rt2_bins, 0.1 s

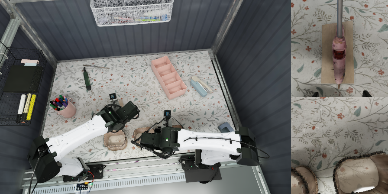R 141 -129 149, 55 -13 -83, -18 -98 3, 32. L 249 100 147, 56 14 -82, 19 -98 -4, 45. Camera -83 -29 936, 47 -2 -88, -9 -100 -2

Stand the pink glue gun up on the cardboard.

0 128 128 128 128 128 128 168 128 128 128 128 128 128 130
